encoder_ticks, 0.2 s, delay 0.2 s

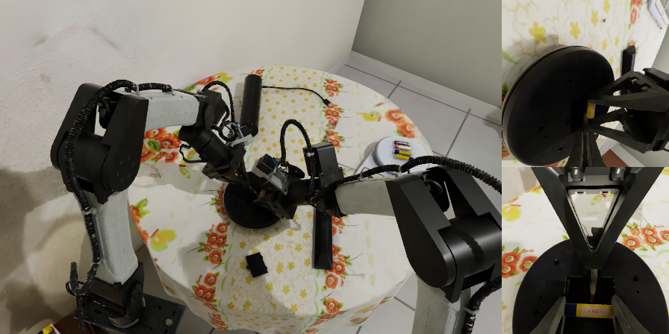R joints 35 114 59 9 -39 -33, 317 79 48, 8 83 -56, 100 -10 0, 44. L joints -6 108 72 -52 42 -1, 325 123 74, -6 -66 -75, -8 -74 66, 5. Camera -113 -15 712, 60 17 -78, 27 -96 0
2445,3349,2720,2155,1604,1668,44,1977,3281,2863,1454,2521,2038,5

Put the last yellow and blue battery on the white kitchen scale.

2445,3324,2730,2119,1608,1668,37,1976,3286,2867,1449,2515,2042,0
